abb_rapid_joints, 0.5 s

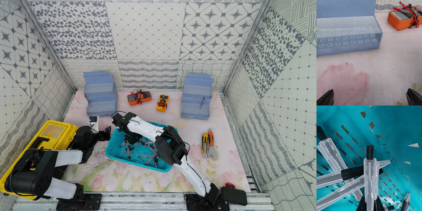R joints 53 140 122 -72 16 13, 325 47 33, 21 -17 -96, 60 -76 26, 9. L joints -6 85 20 39 0 -3, 371 264 77, 89 -11 -45, -9 -99 6, 93. Camera -115 -67 888, 63 0 -78, 0 -100 1
T_ROB_R: MoveAbsJ [53.4,140.1,122.5,-72.1,16.1,13.5], vmax, fine, tool0;
T_ROB_R: g_MoveTo 9.0;
T_ROB_L: MoveAbsJ [-6.4,84.6,20.2,39.2,0.3,-2.5], vmax, fine, tool0;
T_ROB_L: g_MoveTo 92.6;

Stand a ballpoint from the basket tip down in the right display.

T_ROB_R: MoveAbsJ [53.6,138.7,135.3,-85.0,16.3,13.6], vmax, fine, tool0;
T_ROB_R: g_MoveTo 0.0;
